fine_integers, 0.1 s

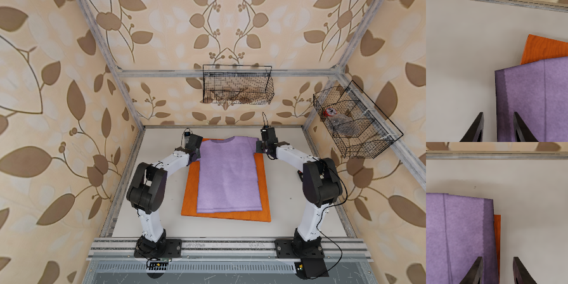R 499 -217 111, 67 -7 -74, -5 -100 5, 31. L 454 203 112, 65 19 -74, 24 -97 -4, 32. Camera -124 60 913, 63 1 -78, 1 -100 -1
49877,-21651,11053,28764,-404,11026,3107,45380,20264,11216,-27970,-3230,-10761,3156

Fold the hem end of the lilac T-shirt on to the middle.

51444,-20730,11409,29087,948,11587,3224,44870,20143,11431,-27692,-3586,-10958,3172
